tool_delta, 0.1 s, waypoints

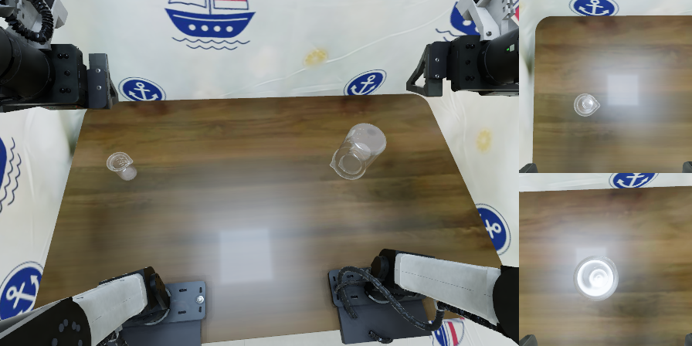R 300 291 303, -4 88 48, 100 1 6, 94. L -246 300 261, -4 89 45, 100 0 8, 94. Camera 607, 4 90 44, 100 -5 0

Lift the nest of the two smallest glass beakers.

L498498506500500500460
